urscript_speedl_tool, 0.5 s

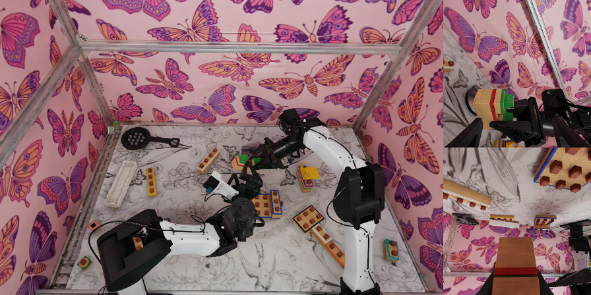R 120 714 521, -78 62 -10, 19 8 -98, 32. L 68 642 442, 4 -2 100, 47 -88 -3, 78. Camera 879, 1 77 64, 100 -1 0

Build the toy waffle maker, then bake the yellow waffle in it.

speedl(in_tool([0.124, 0.105, -0.164, -0.13, 0.63, -0.35]), a=5) # right
rq_move(210) # right
speedl(in_tool([0.124, 0.055, -0.020, 0.06, -0.16, 0.57]), a=5) # left
rq_move(42) # left
